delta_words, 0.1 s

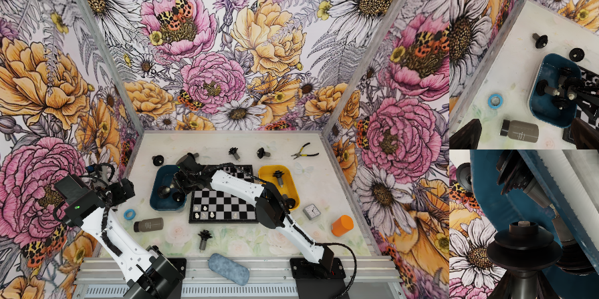R -218 781 448, -69 69 22, 48 66 -58, 26. L -375 632 334, -9 72 69, 91 -22 35, 92. Camera 887, 1 77 64, 100 -1 0

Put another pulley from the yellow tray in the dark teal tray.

R right 2 down 19 away 12 tipaway 1 cw 2 close 26 L right 0 tipaway 0
